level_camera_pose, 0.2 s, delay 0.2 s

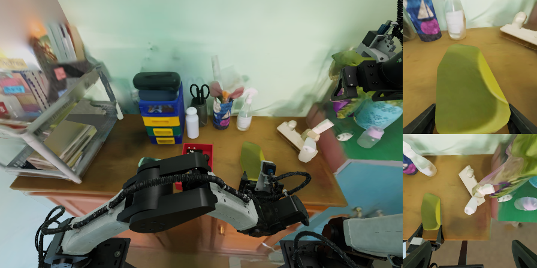R 369 245 360, 2 88 47, 100 0 -4, 94. L 188 539 318, 15 29 94, 99 4 -17, 82. Camera 564, -1 72 70, 100 1 0
R592561340502588547600500496094 L547635329515529594599504483082

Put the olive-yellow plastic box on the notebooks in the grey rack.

L546630330515530594599502483041
